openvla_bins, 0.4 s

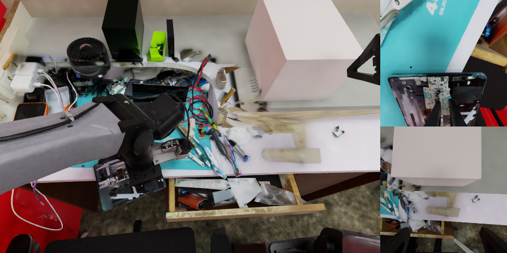R 312 -94 345, -10 -1 100, 99 -6 9, 92. L -111 110 528, -6 48 87, 37 82 -43, 13. Camera 553, 5 -47 -88

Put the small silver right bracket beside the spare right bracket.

128 128 128 128 128 128 255 128 128 128 128 128 128 29
